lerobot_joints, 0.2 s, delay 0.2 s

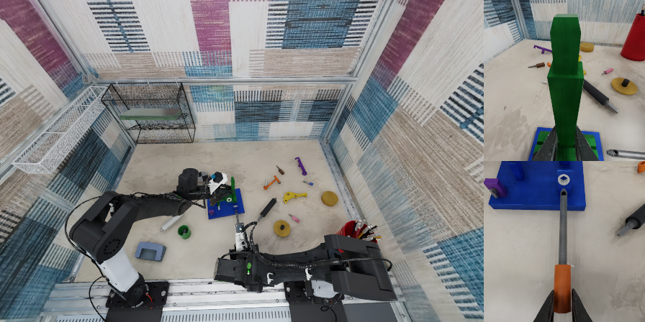R joints 82 86 38 -26 44 67, 149 -59 50, 70 10 -70, 16 -99 1, 16. L joints -29 105 49 32 45 19, 340 -17 117, 22 -93 -30, -97 -23 0, 16. Camera -45 -60 794, 62 -1 -78, -3 -100 -1
{"right_j1.pos": 82.3, "right_j2.pos": 85.5, "right_j3.pos": 37.7, "right_j4.pos": -26.3, "right_j5.pos": 44.0, "right_j6.pos": 66.9, "right_grip.pos": 17, "left_j1.pos": -28.6, "left_j2.pos": 105.2, "left_j3.pos": 48.9, "left_j4.pos": 32.3, "left_j5.pos": 45.0, "left_j6.pos": 18.8, "left_grip.pos": 18}

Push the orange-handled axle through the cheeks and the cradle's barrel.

{"right_j1.pos": 82.3, "right_j2.pos": 85.5, "right_j3.pos": 37.7, "right_j4.pos": -26.3, "right_j5.pos": 44.0, "right_j6.pos": 66.9, "right_grip.pos": 0, "left_j1.pos": -28.3, "left_j2.pos": 107.6, "left_j3.pos": 47.9, "left_j4.pos": 36.5, "left_j5.pos": 45.4, "left_j6.pos": 18.6, "left_grip.pos": 0}
